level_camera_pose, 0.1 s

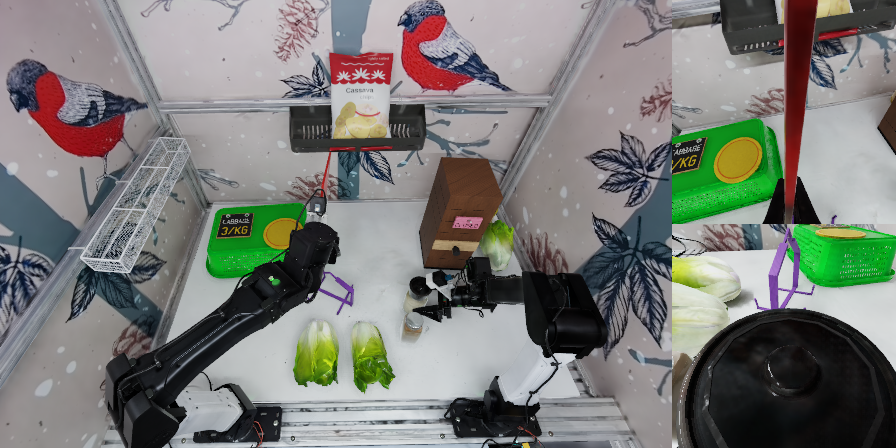R 228 822 430, -92 35 16, 17 0 99, 77. L -46 551 469, 8 32 94, 99 11 -12, 5. Camera 884, -1 75 66, 100 1 0
R557706357408535516517500599077 L489638367508532594599511488005

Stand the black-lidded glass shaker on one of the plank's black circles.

R557706357408535516516500599076 L494624371511520597598480493000
